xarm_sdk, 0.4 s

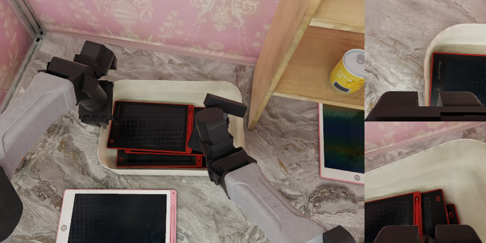R 479 15 33, 72 28 -64, 7 -94 -34, 0. L 440 251 65, 24 6 -97, 18 -98 -2, 3. Camera 165 -6 775, 42 8 -91, 19 -98 1
right.set_servo_cartesian([478.6, 15.5, 32.5, -152.2, -44.0, -15.7])
right.set_gripper_position(5)
left.set_servo_cartesian([440.0, 251.2, 65.4, -179.0, -14.2, 10.1])
left.set_gripper_position(32)

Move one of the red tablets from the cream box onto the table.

right.set_servo_cartesian([469.7, 26.4, 94.1, -124.8, -32.9, -35.4])
right.set_gripper_position(332)
left.set_servo_cartesian([438.6, 246.7, 65.5, -180.1, -13.8, 9.3])
left.set_gripper_position(0)
